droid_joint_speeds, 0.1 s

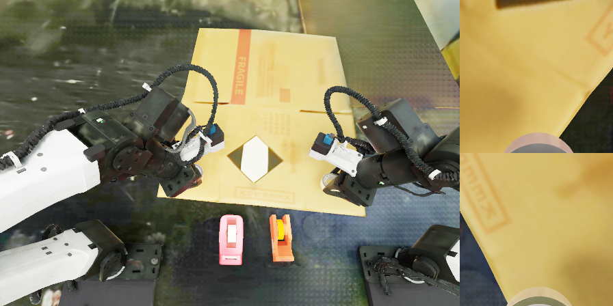R joints 38 61 36 -45 -10 -19, 157 -152 90, 16 34 -93, 86 -51 -3, 41. L joints -37 62 38 -45 9 19, 167 150 99, 19 -35 -92, -85 -53 3, 43. Camera -38 75 596, 46 -1 -89, 1 -100 2

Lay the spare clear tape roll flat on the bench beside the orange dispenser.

[1.29, -0.54, -0.25, -0.04, 0.36, 0.72, 0.63, -1.16, -0.73, -0.29, -0.24, -0.26, -0.61, 0.60]
